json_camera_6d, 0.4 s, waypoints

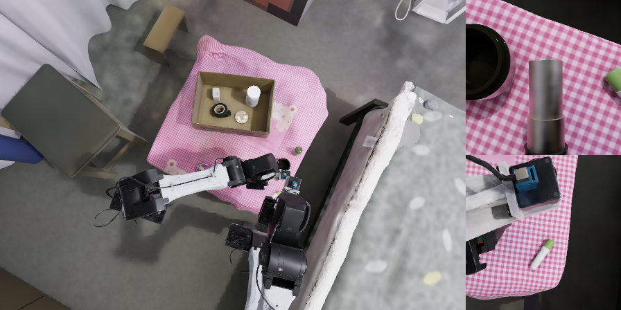R 138 140 681, 19 -26 95, 94 32 -11, 59. L 121 78 859, 51 16 85, -8 99 -13, 20. Camera 930, 0 -16 -99
{"right": {"position": [0.138, 0.140, 0.681], "rotation": [0.276, -0.912, -0.303, 0.941, 0.321, -0.107], "gripper": 0.059}, "left": {"position": [0.121, 0.078, 0.859], "rotation": [0.857, 0.002, -0.515, -0.083, 0.987, -0.134], "gripper": 0.020}}

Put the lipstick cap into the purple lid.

{"right": {"position": [0.138, 0.134, 0.674], "rotation": [0.271, -0.898, -0.347, 0.941, 0.323, -0.100], "gripper": 0.059}, "left": {"position": [0.142, 0.095, 0.904], "rotation": [0.855, 0.046, -0.517, -0.140, 0.980, -0.144], "gripper": 0.000}}
